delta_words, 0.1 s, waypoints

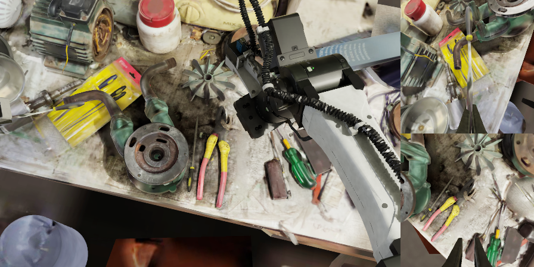R 90 665 305, -23 94 26, 85 6 53, 14. L -334 656 290, 60 71 37, 21 31 -93, 2. Camera 806, 0 93 38, 100 0 0

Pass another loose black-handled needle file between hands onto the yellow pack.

R right 32 down 22 away 7 tipnear 3 cw 11 tipright 3 close 1 L left 18 down 20 near 19 tipnear 10 ccw 7 close 2
